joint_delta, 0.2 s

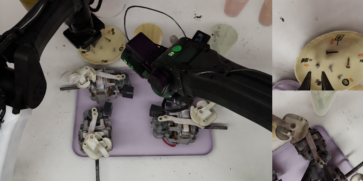R joints 46 102 81 -61 34 78, 316 -119 138, 47 -33 -82, -56 -83 1, 17. L joints -19 149 140 -76 2 -61, 489 136 40, 6 -4 -100, 68 -73 6, 16. Camera -2 1 728, 44 -1 -90, -1 -100 0

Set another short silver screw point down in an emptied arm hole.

R499505504497497499501 L499495498507502502499
